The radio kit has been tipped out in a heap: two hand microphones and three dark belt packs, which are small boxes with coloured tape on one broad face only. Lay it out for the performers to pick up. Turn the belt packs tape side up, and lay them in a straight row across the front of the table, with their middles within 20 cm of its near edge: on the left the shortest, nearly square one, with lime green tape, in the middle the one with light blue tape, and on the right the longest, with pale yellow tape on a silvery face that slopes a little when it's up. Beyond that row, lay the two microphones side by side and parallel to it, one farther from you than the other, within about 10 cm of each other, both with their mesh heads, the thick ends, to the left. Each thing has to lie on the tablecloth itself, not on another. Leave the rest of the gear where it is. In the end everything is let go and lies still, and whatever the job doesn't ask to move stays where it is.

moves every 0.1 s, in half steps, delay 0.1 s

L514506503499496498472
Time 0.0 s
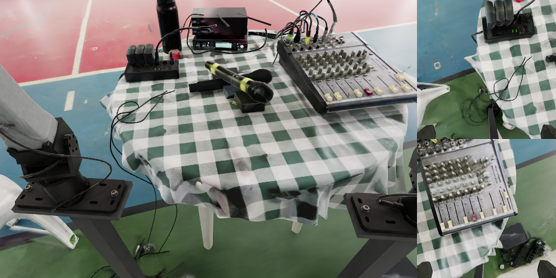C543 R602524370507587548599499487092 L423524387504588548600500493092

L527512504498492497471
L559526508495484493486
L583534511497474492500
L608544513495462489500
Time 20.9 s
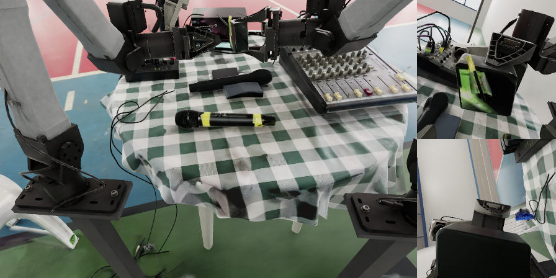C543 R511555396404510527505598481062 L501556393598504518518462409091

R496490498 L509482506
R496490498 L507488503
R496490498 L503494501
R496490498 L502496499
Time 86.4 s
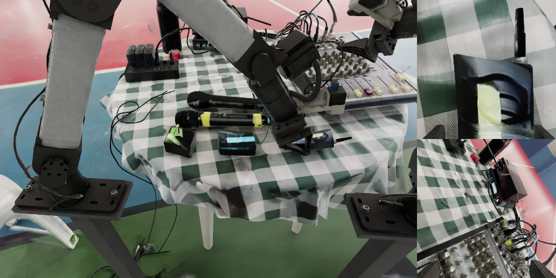C543 R571552390437534569533431564078 L548599350555584495492500400076

L492460503
L492438506
L483406511503496491500
L476380519504494485500
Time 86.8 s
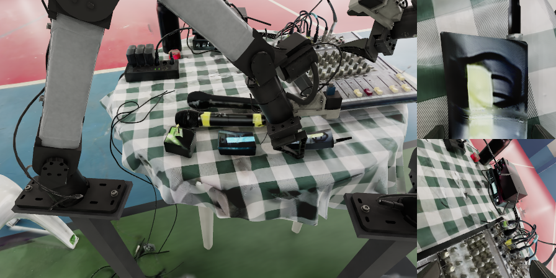C543 R571552390437534569533431564078 L544600348549587493491497400076

L454372532506486484515
L424386542505478487515
L392406554503470491508
L374416560503464493500
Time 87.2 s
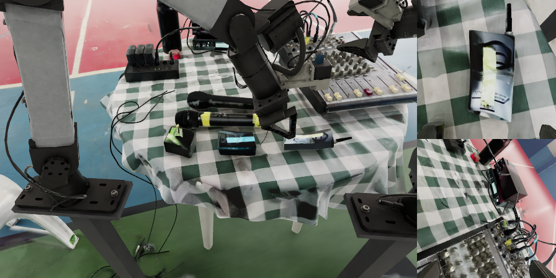C543 R571552390437534569533431564078 L535584351552585498497499400090

L363420565503458493500
L363420565503456491500
L361424563503456491500
L360426561504458492500
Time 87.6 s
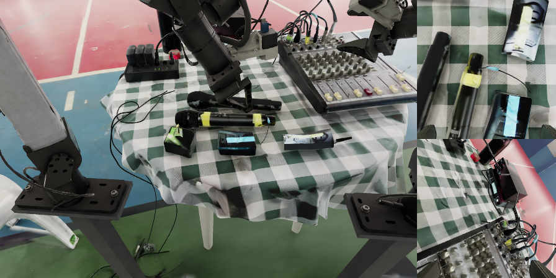C543 R571552390437534569533431564078 L511574361552585509518500402091

L359430560504458492500
L360430557504460492500
L362432553504464492500
L367432550506468491500
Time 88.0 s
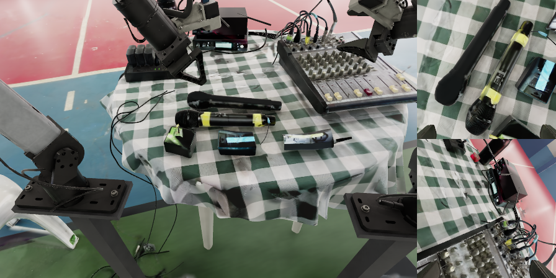C543 R571552390437534569533431564078 L485565372546586522544500410091

L374424552509470489500
L377412557514472488500
L392410554517476489500
L405418548517482489500
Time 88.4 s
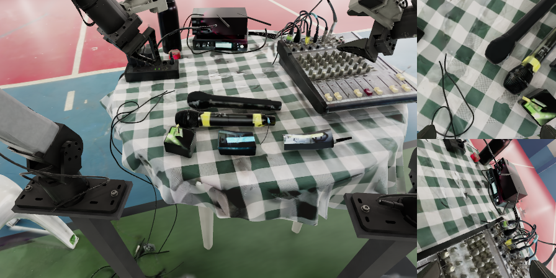C543 R571552390437534569533431564078 L460558380539587530565498424091

L434434535515490490500
L458448527512496492500
L484464516510502493500
L498470511510502493500
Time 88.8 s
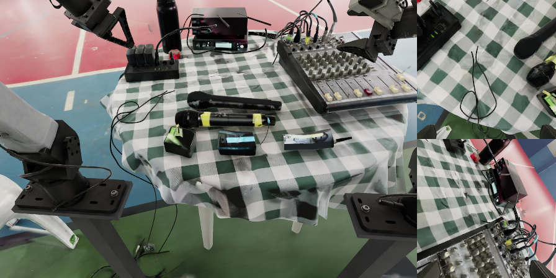C543 R571552390437534569533431564078 L447551385537586536572499430091

L505472507510504493500
L505472507510502493500
L505472507508502494500
L505474507508500494500
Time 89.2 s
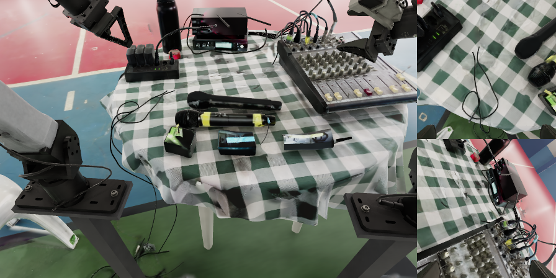C543 R571552390437534569533431564078 L447551386537585537571499429091

L503478505507500495500
L503486501504500495500
L501488502
L502492499
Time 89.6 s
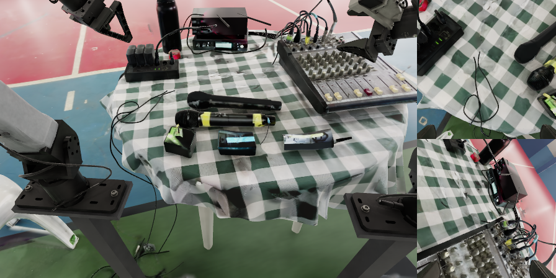C543 R571552390437534569533431564078 L447549387539584538571499429091

L502494499
hold
hold
hold
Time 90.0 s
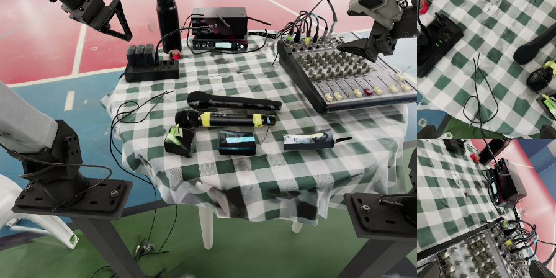C543 R571552390437534569533431564078 L447548386540583539571499429091

hold
hold
hold
hold
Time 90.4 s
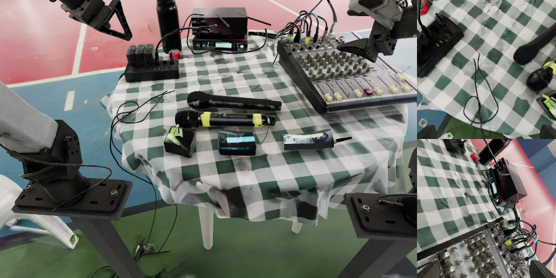C543 R571552390437534569533431564078 L447548386540583539571499429091

hold
hold
hold
hold
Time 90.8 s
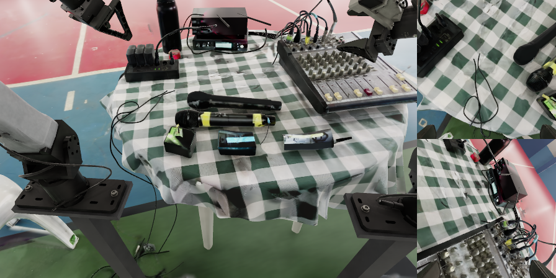C543 R571552390437534569533431564078 L447548386540583539571499429091

hold
hold
hold
hold
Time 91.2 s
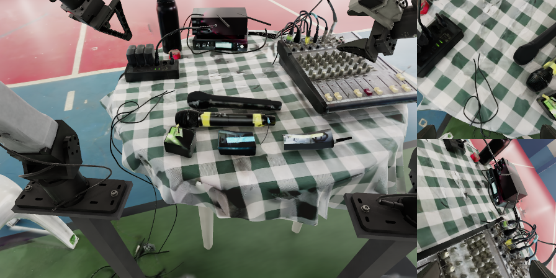C543 R571552390437534569533431564078 L447548386540583539571499429091

done
